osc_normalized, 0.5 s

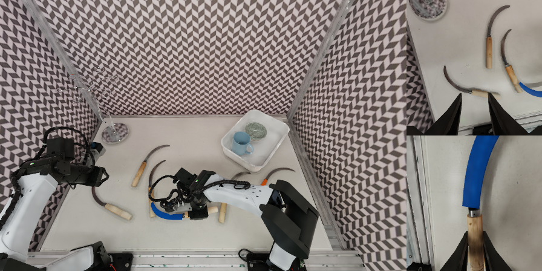R 165 -14 60, -9 19 -98, 99 16 -6, 22. L 269 342 173, 40 -8 -91, -20 -98 0, 45. Camera -42 -57 798, 63 1 -78, 0 -100 -1

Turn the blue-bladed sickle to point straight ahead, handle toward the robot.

[0.031, 0.072, 0.010, -0.018, -0.009, -0.534, 1.00, 0.000, 0.000, 0.000, 0.000, 0.000, 0.000, 0.04]
